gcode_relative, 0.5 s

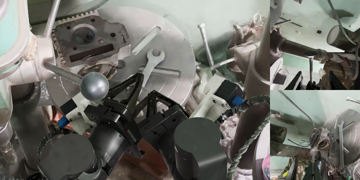R 325 -122 631, 92 31 -25, -8 -48 -87, 4. L 341 -105 629, 84 -54 6, 18 38 91, 49. Camera -115 -89 1386, 52 0 -86, -2 -100 -1

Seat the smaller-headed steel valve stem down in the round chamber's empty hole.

T1 G91 G1 X0.0 Y0.0 Z0.0 A0.0 B0.0 C0.0 S0.0
T2 G91 G1 X0.1 Y0.5 Z-0.4 A0.3 B-0.2 C0.0 S50.3
